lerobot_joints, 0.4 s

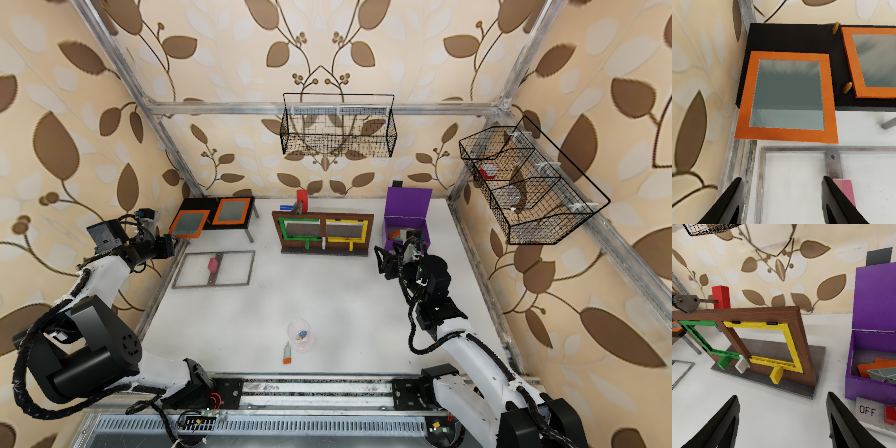R joints 11 59 25 21 -14 12, 340 -200 203, 88 42 -21, 36 -90 -26, 62. L joints 34 89 63 -19 24 21, 390 487 167, 76 3 -64, 4 -100 0, 53. Camera -55 -54 801, 63 0 -78, 0 -100 0
{"right_j1.pos": 10.7, "right_j2.pos": 58.9, "right_j3.pos": 25.4, "right_j4.pos": 21.3, "right_j5.pos": -13.9, "right_j6.pos": 12.2, "right_grip.pos": 63, "left_j1.pos": 33.7, "left_j2.pos": 88.9, "left_j3.pos": 63.2, "left_j4.pos": -19.0, "left_j5.pos": 23.6, "left_j6.pos": 20.7, "left_grip.pos": 54}

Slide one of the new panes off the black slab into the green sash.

{"right_j1.pos": 10.7, "right_j2.pos": 58.9, "right_j3.pos": 25.4, "right_j4.pos": 21.3, "right_j5.pos": -13.9, "right_j6.pos": 12.2, "right_grip.pos": 63, "left_j1.pos": 31.8, "left_j2.pos": 82.8, "left_j3.pos": 52.5, "left_j4.pos": -6.3, "left_j5.pos": 18.1, "left_j6.pos": 32.6, "left_grip.pos": 71}
